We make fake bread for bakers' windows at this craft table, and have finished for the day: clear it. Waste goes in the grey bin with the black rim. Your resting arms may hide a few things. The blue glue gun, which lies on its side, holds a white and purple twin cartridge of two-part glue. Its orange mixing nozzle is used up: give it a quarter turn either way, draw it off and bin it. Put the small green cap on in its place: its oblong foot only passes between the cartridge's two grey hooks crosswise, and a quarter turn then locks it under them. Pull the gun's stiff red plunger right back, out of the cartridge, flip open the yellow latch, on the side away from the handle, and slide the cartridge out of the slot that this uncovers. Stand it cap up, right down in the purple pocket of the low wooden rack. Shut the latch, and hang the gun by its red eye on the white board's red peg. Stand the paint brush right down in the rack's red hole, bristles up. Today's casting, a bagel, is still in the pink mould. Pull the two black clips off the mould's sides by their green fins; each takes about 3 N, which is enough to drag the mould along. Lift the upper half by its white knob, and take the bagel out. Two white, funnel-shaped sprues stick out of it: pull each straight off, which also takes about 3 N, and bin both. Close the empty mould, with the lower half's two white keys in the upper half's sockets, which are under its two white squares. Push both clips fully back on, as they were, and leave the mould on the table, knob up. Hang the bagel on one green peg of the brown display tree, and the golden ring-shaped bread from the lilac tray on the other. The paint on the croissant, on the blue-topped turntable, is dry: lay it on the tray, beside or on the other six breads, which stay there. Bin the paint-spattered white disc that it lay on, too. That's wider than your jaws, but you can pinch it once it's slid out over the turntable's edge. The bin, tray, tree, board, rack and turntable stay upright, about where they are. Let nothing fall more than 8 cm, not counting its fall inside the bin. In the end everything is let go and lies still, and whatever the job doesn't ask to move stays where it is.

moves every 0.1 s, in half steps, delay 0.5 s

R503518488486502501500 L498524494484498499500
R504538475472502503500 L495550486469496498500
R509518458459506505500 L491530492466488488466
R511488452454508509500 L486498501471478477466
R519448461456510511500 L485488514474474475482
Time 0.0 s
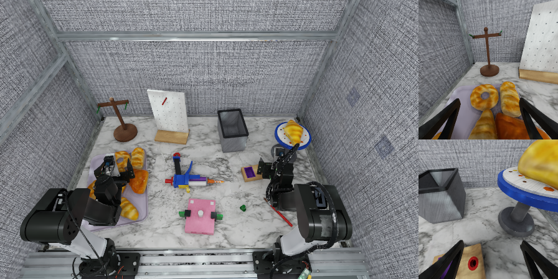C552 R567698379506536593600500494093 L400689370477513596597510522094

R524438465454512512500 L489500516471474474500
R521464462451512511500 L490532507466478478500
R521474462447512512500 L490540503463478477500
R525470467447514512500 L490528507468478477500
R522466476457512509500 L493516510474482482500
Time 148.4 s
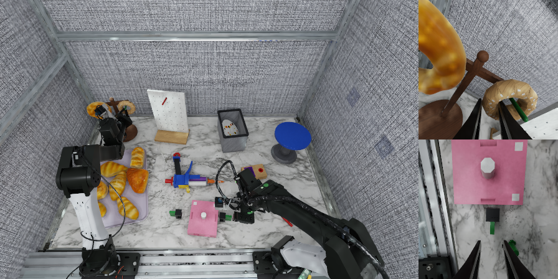C552 R521707317466594501508502600036 L394676433491503600581442509025

hold
L500498500500500500514
L502498499500500500511
L502498499500500500510
hold
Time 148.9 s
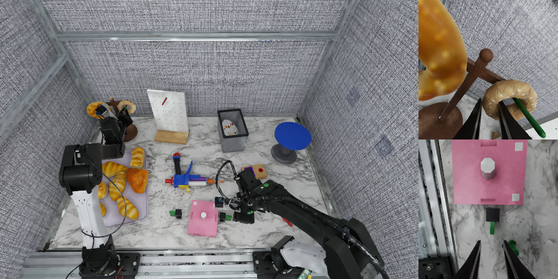C552 R521707317466594501508502600036 L394677435491502600581442509025

hold
hold
L502498479
L505496459
L507496435
L509480421
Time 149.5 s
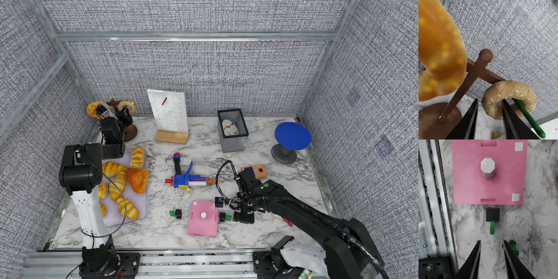C552 R521707317466594501508502600036 L394677435491502600581442509036

L525476417506512508500
L541464417512524516500
L534462442514522515500
L537472443510528520500
L540488436508534524500
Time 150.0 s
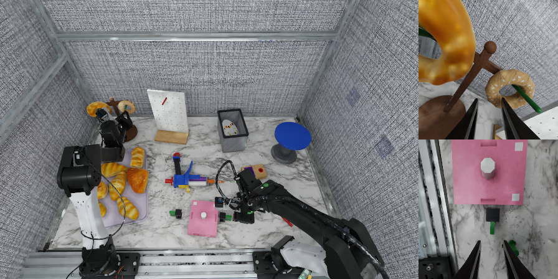C552 R521707317466594501508502600036 L395681428491506599581442511036

L533494443505528521500
L539496439504532522500
L546496434503536525500
L539494441504530522500
L539498439503534525500
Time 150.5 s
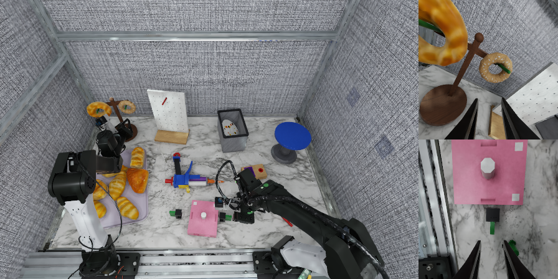C552 R521707317466594501508502600036 L401680416504505600586448499036

L544506432502538526500
L536508438501530522500
L541512435499534523500
L545520429498538524500
L536522438496530518500
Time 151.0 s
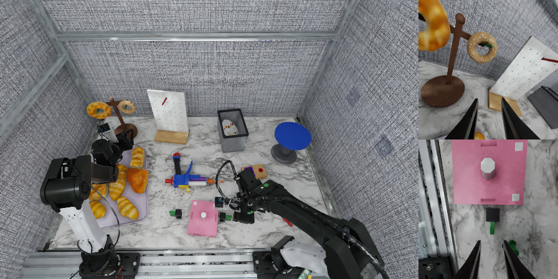C552 R521707317466594501508502600036 L406683406522509597589458484036

L539528431493534520500
L544534425491536522500
L537530433491530519500
L540534426490534520500
L542542419488538521500
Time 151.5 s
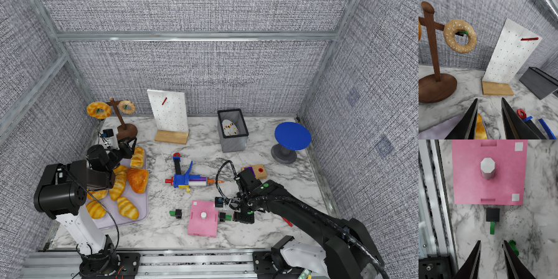C552 R521707317466594501508502600036 L412685396539513591589470466036

L536540428488530517500
L540542420488534517500
L543546413487538520500
L537542423486532515500
L541542417488534517500
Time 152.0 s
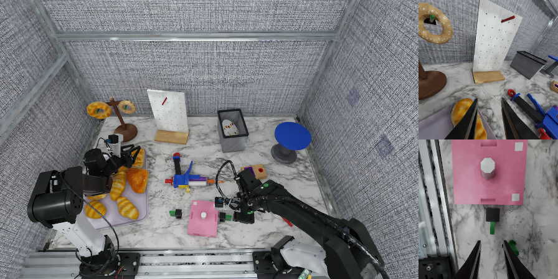C552 R521707317466594501508502600036 L418688386553520582584480450036

L547546408484538519500
L539542419485532514500
L543540411486536515500
L546542404485538516500
L553542393485544521500
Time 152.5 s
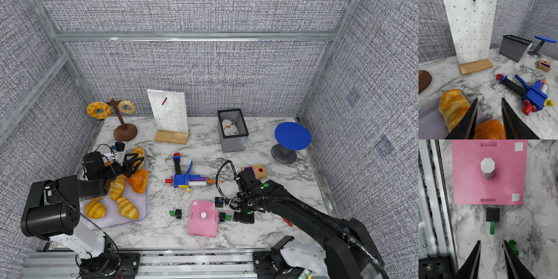C552 R521707317466594501508502600036 L423692376564529571576489436036

L558536390484548522500
L557536393485548524500
L554532395485548524500
L549530399486546525500
L545532402486544525500
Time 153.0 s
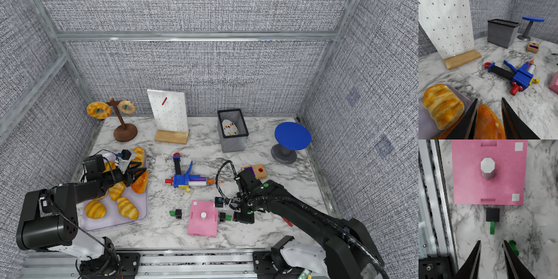C552 R521707317466594501508502600036 L428696365571541558564497423036

L543532403485542526500
L542534402485542526500
L542530402485542526500
L540526406486540525500
L526520428487528520500
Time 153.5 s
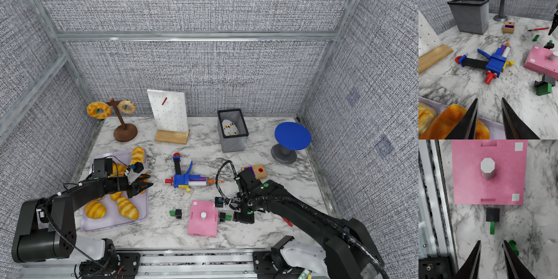C552 R521707317466594501508502600036 L438700350576554535540503408036

L520518436488522517500
L516516441486520515500
L519516441488520514500
L516514444487518512500
L510510453488512511500
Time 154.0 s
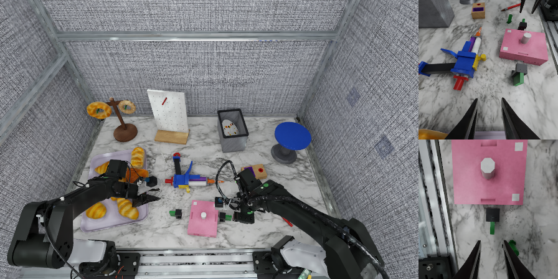C552 R521707317466594501508502600036 L448704337574566514513506401036

L505510456487510510500
L503510458489510508500
L502510459487510510500
L503510458487510510500
L503510458487510510500
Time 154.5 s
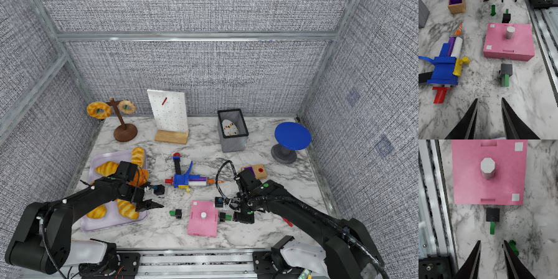C552 R521707317466594501508502600036 L452706331570571505501505400036

L501510462489508508500
L498508467488504507500
L496506471489502506500
L494506472488502504500
L494504472488502504500
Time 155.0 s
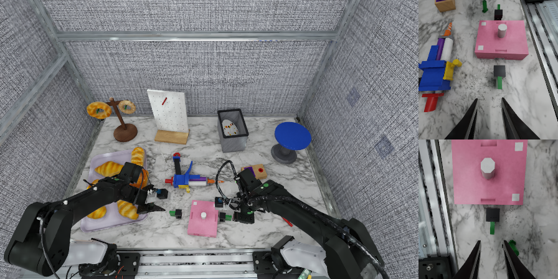C552 R521707317466594501508502600036 L454707328568574500495505400036

L494504472488502504500
L497504475490502503500
L497504482492500503500
L496504488
L497504492
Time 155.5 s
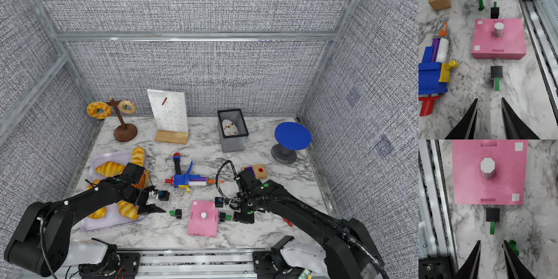C552 R521707317466594501508502600036 L454707327567574499494505400036

L499502496
L500504497
hold
hold
hold
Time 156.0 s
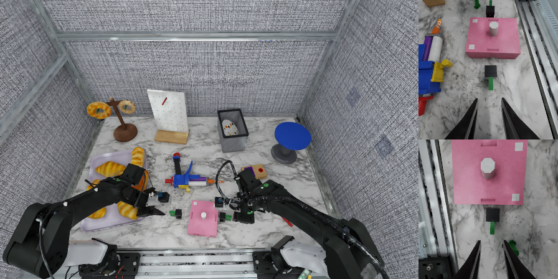C552 R521707317466594501508502600036 L454707325566575496493501400036

L499502498
L498502497
hold
hold
hold
hold
